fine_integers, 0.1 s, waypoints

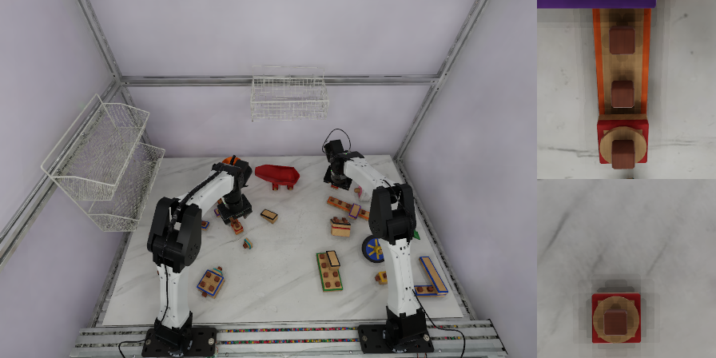R 547 -238 56, 39 -22 -89, -47 -88 2, 55. L 363 164 77, 0 0 -100, 50 -87 0, 55. Camera -127 62 878, 65 -1 -76, -2 -100 0
54728,-23837,5575,28528,-7016,6739,5505,36315,16441,7652,-30341,-8044,4,5530

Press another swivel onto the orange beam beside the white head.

55475,-23309,6785,28361,-7026,7584,5540,36306,16454,7589,-30348,-8043,-13,5528
